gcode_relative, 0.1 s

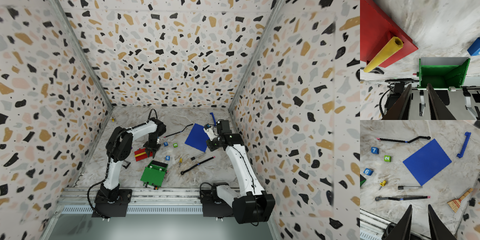R 255 -263 191, 43 15 -89, 45 -89 6, 30. L 221 109 68, -49 13 -86, -24 -97 0, 31. Camera -133 -52 872, 64 -3 -76, 0 -100 4

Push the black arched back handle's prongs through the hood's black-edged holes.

T1 G91 G1 X-0.7 Y0.4 Z-0.4 A0.0 B0.0 C-0.1 S30.0
T2 G91 G1 X0.0 Y0.0 Z0.0 A0.0 B0.0 C0.0 S31.9
